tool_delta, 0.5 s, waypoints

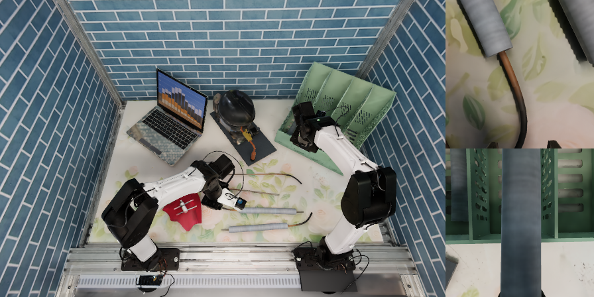R 312 792 494, 26 90 36, 83 -2 -56, 18. L -20 878 281, 24 96 -11, -43 1 -90, 32. Camera 935, -1 86 51, 100 2 0

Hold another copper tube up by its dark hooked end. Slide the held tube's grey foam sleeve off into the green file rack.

R562491573503483499482 L498499533499499498501
